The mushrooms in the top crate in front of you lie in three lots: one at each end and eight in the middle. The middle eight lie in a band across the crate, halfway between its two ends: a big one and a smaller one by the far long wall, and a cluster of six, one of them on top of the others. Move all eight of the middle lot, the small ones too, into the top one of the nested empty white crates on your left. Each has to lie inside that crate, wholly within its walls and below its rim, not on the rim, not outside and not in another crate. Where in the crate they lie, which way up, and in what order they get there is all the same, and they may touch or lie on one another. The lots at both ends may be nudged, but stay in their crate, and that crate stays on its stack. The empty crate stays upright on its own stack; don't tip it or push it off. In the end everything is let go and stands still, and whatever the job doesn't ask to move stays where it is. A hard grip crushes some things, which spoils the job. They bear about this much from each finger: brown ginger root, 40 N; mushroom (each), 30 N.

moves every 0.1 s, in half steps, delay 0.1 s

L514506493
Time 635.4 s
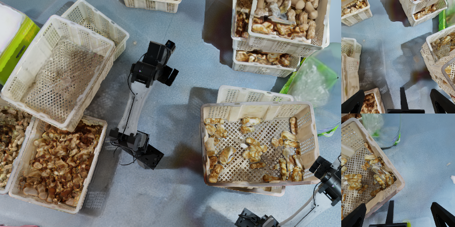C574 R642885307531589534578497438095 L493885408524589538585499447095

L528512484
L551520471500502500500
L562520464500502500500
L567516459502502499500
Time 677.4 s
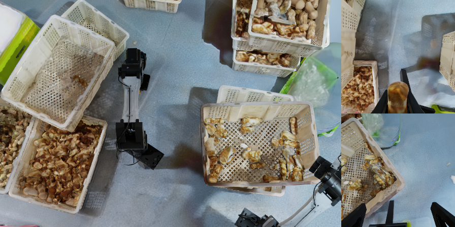C574 R642885307531589534578497438095 L462925407504599513598499482025

L421506538509476500500
L419502539510476502500
L416498542512476501500
L413496546512474503500
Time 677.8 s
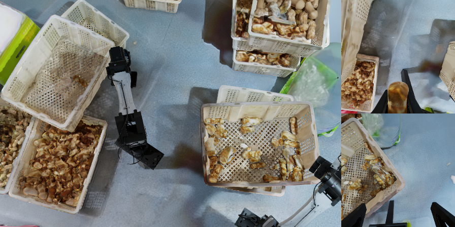C574 R642885307531589534578497438095 L449929410502599511600498497025

L413498546512474503500
L412500544512474503500
L412502542511472504500
L410502543511472504500
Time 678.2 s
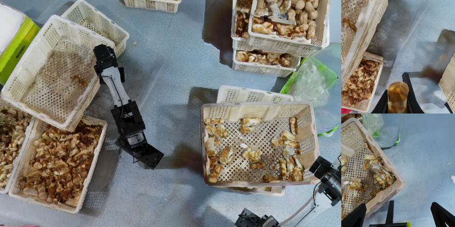C574 R642885307531589534578497438095 L436932414500599512599498513025

L410504543512472506500
L408506539512470506500
L407508538510468506500
L405510539510466506500
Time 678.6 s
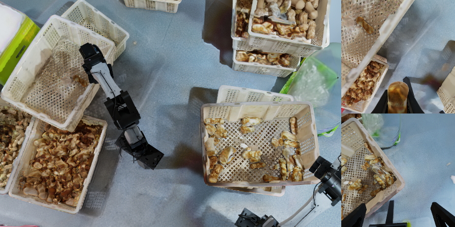C574 R642885307531589534578497438095 L423936418499599512596498527025

L405512537510466506500
L404518535508464507500
L404520530506464508500
L404526530506464508500
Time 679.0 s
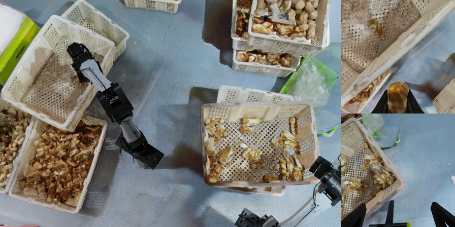C574 R642885307531589534578497438095 L412940422498599512592497540025

L405528528507464510500
L407534524507462510500
L410540521505462511500
L415546521505462511500
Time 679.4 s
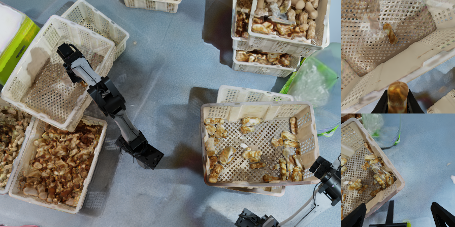C574 R642885307531589534578497438095 L400948425496599511584497554025

L418552519505462511500
L424556516505462511500
L426560513505462511500
L432564510505462511500
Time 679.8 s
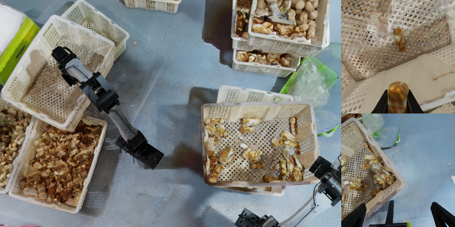C574 R642885307531589534578497438095 L391961426494599509573498568025

L436566510506464513500
L442568508506468513500
L446570508506472513500
L453576503505476511500
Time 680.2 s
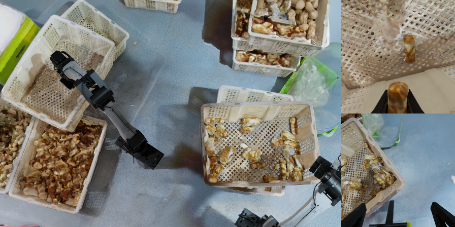C574 R642885307531589534578497438095 L385974427492599509563498578025

L459580497504478509500
L467556496502484508500
L472550493502488508500
L473544495503490510500
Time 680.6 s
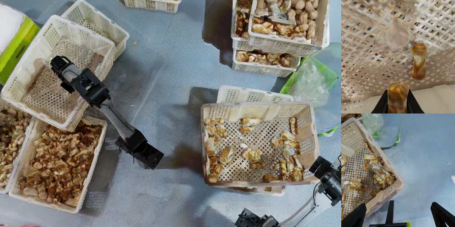C574 R642885307531589534578497438095 L383984427491599509558498581025

L473546495502490508500
L479542492501492506500
L480536492499492507500
L480526494501494506500
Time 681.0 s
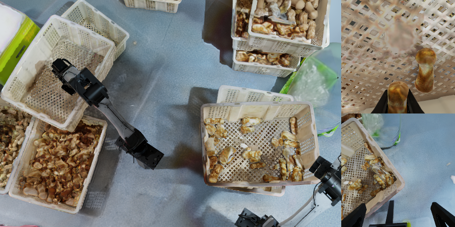C574 R642885307531589534578497438095 L382992427490599510557498582025

L481524493501494506500
L483524493499494507500
L485524492498494505500
L485522492498494505500
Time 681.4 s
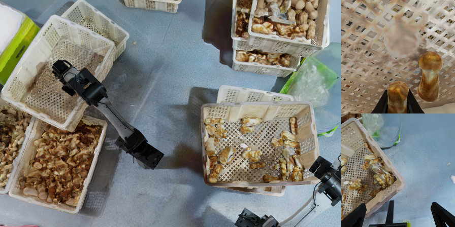C574 R642885307531589534578497438095 L381995428489599510557498582025

L485520492498494505500
L483518493499494507500
L483510493501494506500
L483506493501494506500
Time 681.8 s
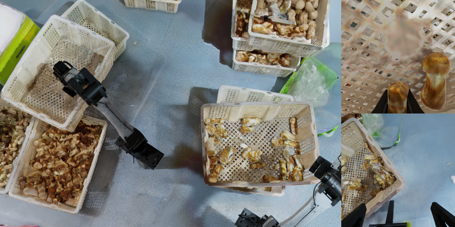C574 R642885307531589534578497438095 L381998427489599510557498582025

L485504492500494504500
L487504491498494505500
L489504490497494504500
L489504490497494504500
L490504489497496504500
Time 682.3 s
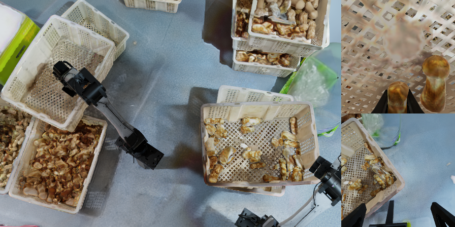C574 R642885307531589534578497438095 L380998427488599510556498583025

L491504491
L496502495
hold
hold
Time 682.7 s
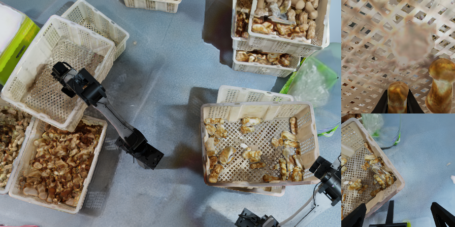C574 R642885307531589534578497438095 L379998426487599509555500583025

hold
hold
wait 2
L500500500500500500516
L500500500500500500516
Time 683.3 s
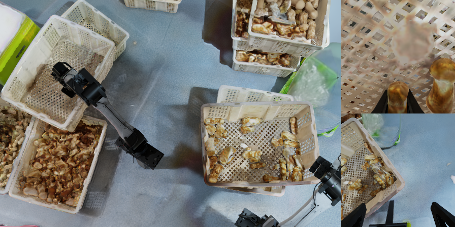C574 R642885307531589534578497438095 L379998426487599509555500583031

L500500500500500500509
hold
hold
hold
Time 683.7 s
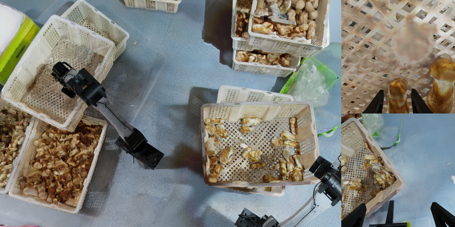C574 R642885307531589534578497438095 L379998426487599509555500583040

L500486500
L502472499
L506444499
L507416501
L507386505504502503500
L506364513507506505500
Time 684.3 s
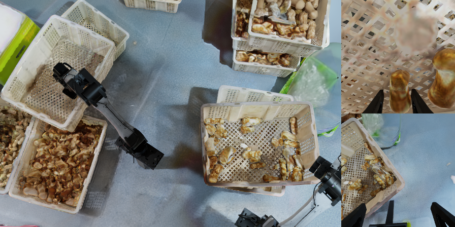C574 R642885307531589534578497438095 L382994424489599506555501584040

L514364515507512505500
L525374510504518503500
L538386506503524501500
L547390500502528499500
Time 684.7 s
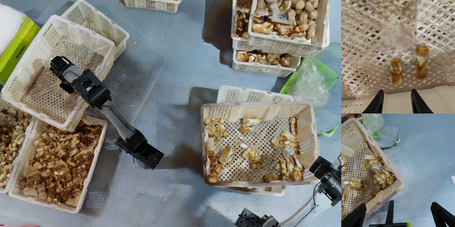C574 R642885307531589534578497438095 L383977426486599510559500581040

L554392497502534499500
L555390498503540501500
L560394500504544500500
L566398499504546498500
